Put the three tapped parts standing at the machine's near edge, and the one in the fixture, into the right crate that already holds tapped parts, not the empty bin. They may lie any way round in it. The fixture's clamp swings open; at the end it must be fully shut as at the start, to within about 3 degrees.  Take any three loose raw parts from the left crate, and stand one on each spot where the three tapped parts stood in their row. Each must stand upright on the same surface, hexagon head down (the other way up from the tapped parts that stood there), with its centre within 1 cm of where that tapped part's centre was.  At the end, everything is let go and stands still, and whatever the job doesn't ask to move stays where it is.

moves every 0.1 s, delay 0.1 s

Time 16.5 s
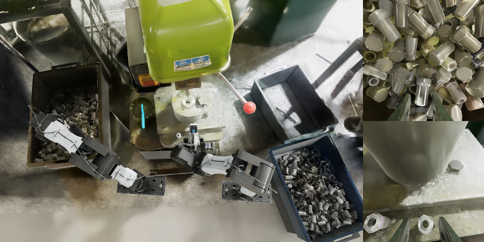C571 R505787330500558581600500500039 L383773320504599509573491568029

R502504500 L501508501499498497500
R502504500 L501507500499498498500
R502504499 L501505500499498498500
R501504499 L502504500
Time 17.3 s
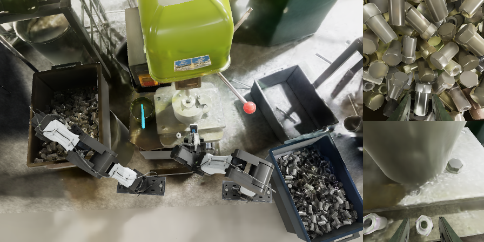C571 R505788330501559581600499500039 L383775320507599507573490568029

R500501500500500499495 L500501500500498500495
R500501500500500499495 L500500500500499500495
R500500500500500500490 L501501500500499500490
R500499500500500500490 L500500500500500500490
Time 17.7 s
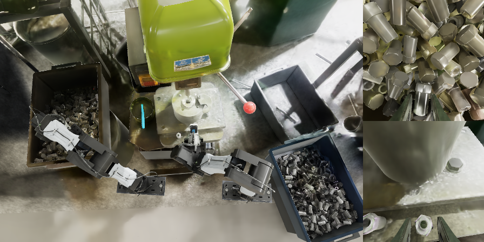C571 R506789330501559581600498500032 L383775320507599507572490569022

R500499500500500500490 L501500500500500500490
R500499500500500500490 L501501500500500500491
R500499500500500500490 L500501500500500500495
R500499500500500500490 L501501499500500500495
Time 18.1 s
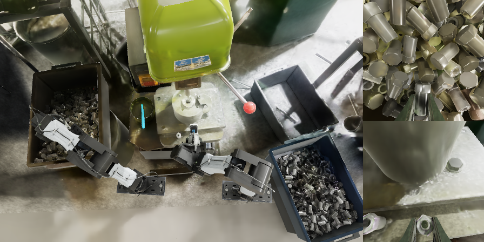C571 R506789330501559581600498500022 L383775320507599507572490569017

R499499500500500500495 L501500499500500500495
R500499500500500500495 L501501499500500499505
R499499500500499500495
R499499500500499500505
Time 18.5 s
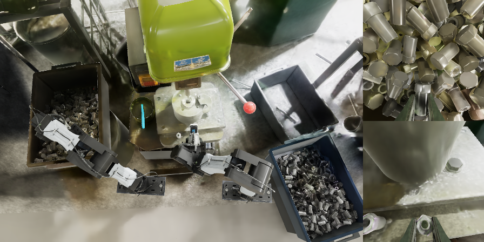C571 R506789330501559581600499500022 L383775320507599507572490569017

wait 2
R499492499501499503500 L500492500502500502500
R498485499502499506500 L499483500504500505500
R499471497504499510500 L499475500505500508500
R501464495506498513500 L499468500507500511500
R522472494501501511500 L500474500506500509500
R540484495495503507500 L502484499503500505500
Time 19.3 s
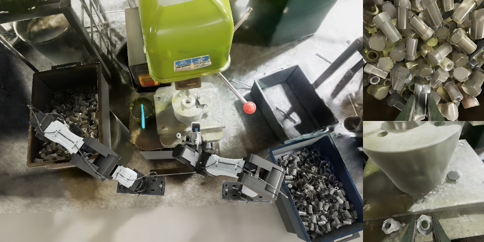C571 R506776330493553584599513500022 L383769320500599512572492569017

R560504497486507502500 L502494499
R570518498480510500500 L502496499
R573527492476513500500 L502496498
R571529487475513502500 L502496498
